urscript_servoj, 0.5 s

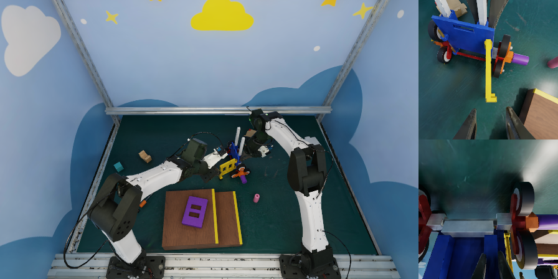R joints 17 133 117 -73 -31 93, 415 -94 91, -12 49 -86, -97 -24 0, 15. L joints -34 98 63 -14 17 19, 342 17 111, 35 -59 -73, -86 -51 0, 32. Camera -126 36 892, 63 1 -78, 0 -100 -1
servoj([0.3049, 2.3177, 2.0488, -1.2751, -0.5359, 1.6191]) # right
rq_move(213) # right
servoj([-0.5970, 1.7089, 1.0927, -0.2414, 0.2991, 0.3333]) # left
rq_move(168) # left

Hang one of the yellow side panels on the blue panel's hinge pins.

servoj([0.3106, 2.3251, 2.0609, -1.2817, -0.5340, 1.6211]) # right
rq_move(255) # right
servoj([-0.5927, 1.6979, 1.0922, -0.2414, 0.3145, 0.3453]) # left
